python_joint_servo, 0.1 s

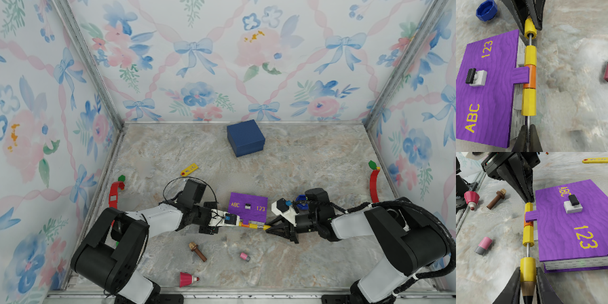R joints 21 96 26 22 -57 -28, 225 -64 39, 3 91 -41, 96 -14 -25, 16. L joints -25 88 36 -5 38 71, 246 75 41, 11 -73 -67, -94 15 -32, 4. Camera -119 70 881, 62 0 -78, 0 -100 0
right.servo_j([0.370, 1.683, 0.452, 0.380, -0.997, -0.495])
right.gripper.move(0.016)
left.servo_j([-0.442, 1.541, 0.624, -0.090, 0.656, 1.235])
left.gripper.move(0.004)

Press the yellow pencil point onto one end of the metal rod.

right.servo_j([0.368, 1.684, 0.451, 0.380, -0.996, -0.494])
right.gripper.move(0.009)
left.servo_j([-0.447, 1.540, 0.625, -0.097, 0.645, 1.223])
left.gripper.move(0.018)
